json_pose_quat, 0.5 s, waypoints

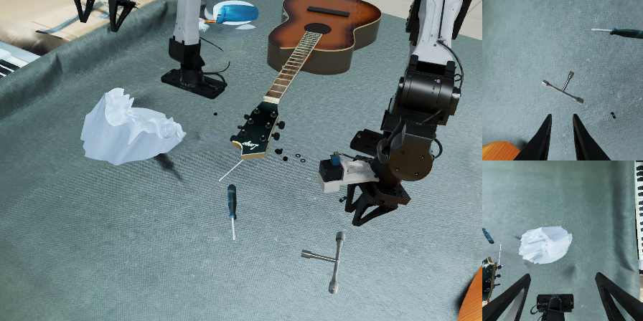R 273 -351 298, 44 1 -90, 0 -100 -1, 95. L 372 327 137, 29 -26 -92, -75 -66 -5, 32. Camera 927 421 716, -65 -39 -66, -52 85 1
{"right": {"position": [0.273, -0.351, 0.298], "rotation": [0.005, -0.974, 0.000, -0.228], "gripper": 0.095}, "left": {"position": [0.372, 0.327, 0.137], "rotation": [0.058, 0.891, -0.408, 0.192], "gripper": 0.032}}

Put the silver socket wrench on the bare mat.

{"left": {"position": [0.401, 0.305, 0.070], "rotation": [0.082, 0.766, -0.605, 0.203]}}
